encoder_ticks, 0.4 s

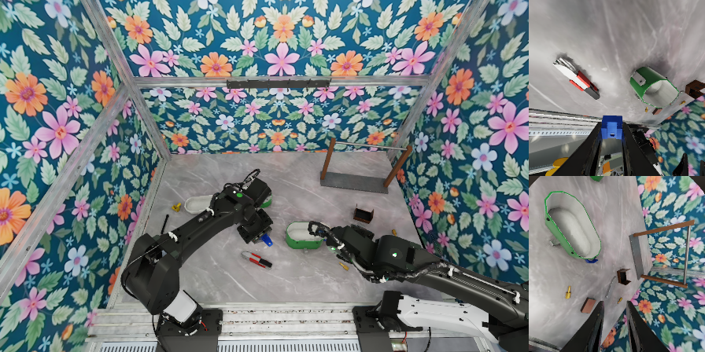R joints 60 56 51 -60 42 -15, 202 -183 202, 72 -7 -69, 62 -39 69, 30. L joints -37 89 72 -59 16 -73, 227 72 143, 0 -34 -94, 54 -79 29, 24. Camera -114 71 888, 63 0 -78, -2 -100 -1
2726,2682,2626,1368,2522,1878,30,1623,3066,2864,1375,2224,1222,24

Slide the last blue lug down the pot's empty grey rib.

2838,2681,2571,1430,2649,1804,29,1547,3163,3035,1353,2269,1295,0
